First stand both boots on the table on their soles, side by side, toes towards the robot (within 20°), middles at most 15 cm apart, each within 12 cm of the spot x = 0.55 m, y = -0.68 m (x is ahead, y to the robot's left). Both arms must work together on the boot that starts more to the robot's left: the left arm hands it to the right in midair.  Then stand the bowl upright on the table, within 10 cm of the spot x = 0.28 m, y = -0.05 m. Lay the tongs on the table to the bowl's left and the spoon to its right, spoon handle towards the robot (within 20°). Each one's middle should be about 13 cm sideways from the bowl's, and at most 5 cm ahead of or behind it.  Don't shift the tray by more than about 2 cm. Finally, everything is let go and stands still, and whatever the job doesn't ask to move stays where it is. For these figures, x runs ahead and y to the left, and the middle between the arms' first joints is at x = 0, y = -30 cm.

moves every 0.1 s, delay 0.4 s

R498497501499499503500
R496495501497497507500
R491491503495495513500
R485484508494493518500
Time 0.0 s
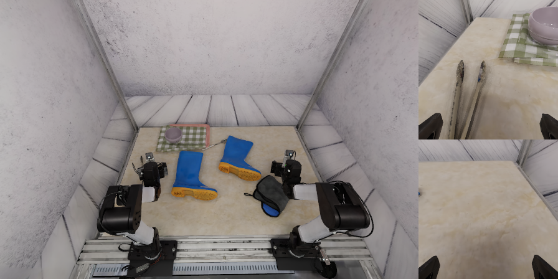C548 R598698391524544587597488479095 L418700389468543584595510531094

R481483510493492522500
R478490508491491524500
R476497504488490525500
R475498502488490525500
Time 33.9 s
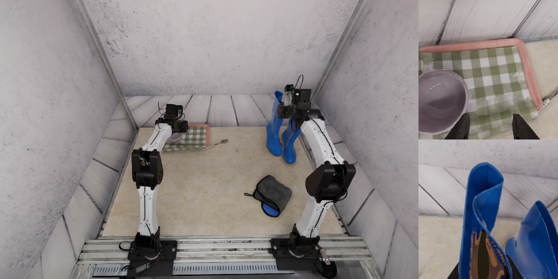C548 R590638433505553585599487502038 L458681444519572567598491482040

L480542505494494508500
L480541504494494508500
L482539503494495507500
L484537501494495506500
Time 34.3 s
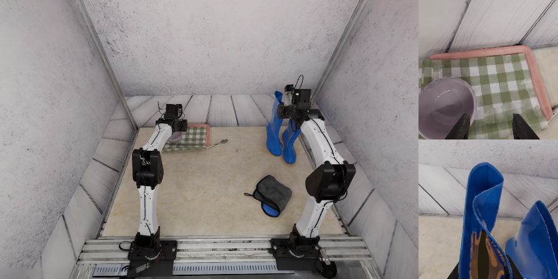C548 R590638433505553585599487502038 L456681447515570570599496484040

L485536500493495505500
L486536499493496505500
L486536499493496505500
L486536499493496505500
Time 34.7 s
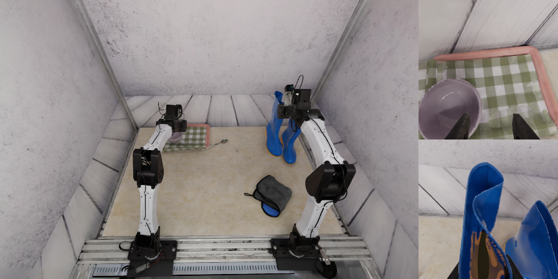C548 R590638433505553585599487502038 L454682448512569572599498485040

L488533498493496505500
L492523498495497503500
L496509498498499502500
L499498498
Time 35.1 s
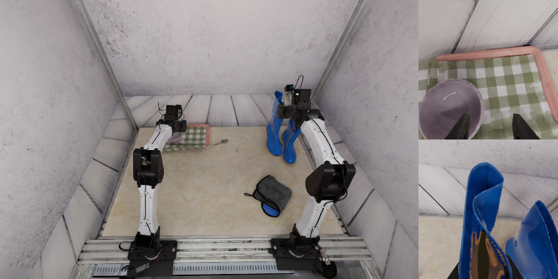C548 R590638433505553585599487502038 L453685448510570571599500487040

L500495499
L501495499
L501495499
L501495499
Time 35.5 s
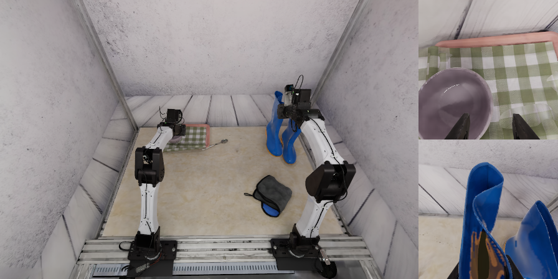C548 R590638433505553585599487502038 L451692448506574567599502489040

L501495500
L501494500
L501494500
L501494500
L501494500
L501494500
L501494500
L501494500
L500494500
L500494500
L500495500
L500496501
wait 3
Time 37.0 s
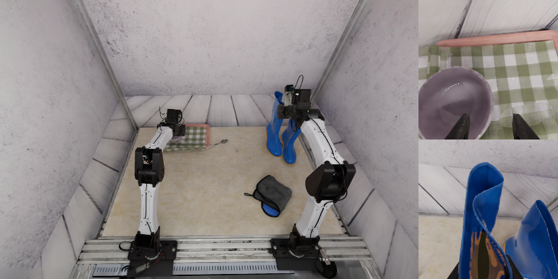C548 R590639433505553584599487502038 L451692448505574567599503489040

R502513503499500500490 L501514506500500500494
R504526506498500500490 L502526512500500499494
R505537508497500501490 L502536516
R507538508 L502548519
R506529509500500501490 L502551517
